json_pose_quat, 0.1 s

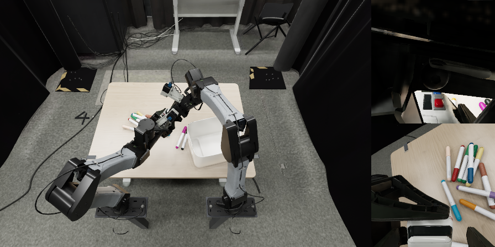R 341 33 197, -6 74 -67, 90 -25 -35, 72. L 341 37 192, 88 -44 -18, -47 -72 -51, 56. Camera -172 -25 902, 55 -1 -83, 0 -100 1
{"right": {"position": [0.341, 0.033, 0.197], "rotation": [0.358, -0.765, -0.499, -0.193], "gripper": 0.072}, "left": {"position": [0.341, 0.037, 0.192], "rotation": [0.026, -0.673, 0.371, -0.639], "gripper": 0.056}}

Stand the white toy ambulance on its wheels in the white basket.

{"right": {"position": [0.335, 0.029, 0.200], "rotation": [0.350, -0.772, -0.495, -0.193]}, "left": {"position": [0.337, 0.035, 0.195], "rotation": [0.025, -0.665, 0.380, -0.643], "gripper": 0.014}}
